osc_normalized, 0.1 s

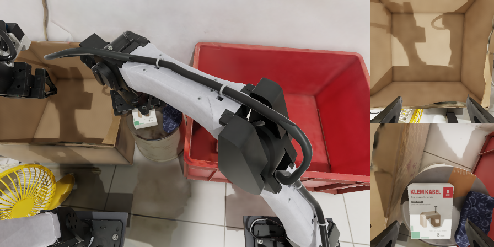R 327 134 243, 24 5 -97, 25 -97 1, 84. L 310 368 339, 36 -1 -93, -1 -100 1, 83. Camera 46 6 730, 43 1 -90, 3 -100 0

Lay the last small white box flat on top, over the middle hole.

[-0.003, -0.004, -0.042, -0.004, 0.003, 0.000, -0.83, 0.000, 0.000, 0.000, 0.000, 0.000, 0.000, -0.83]
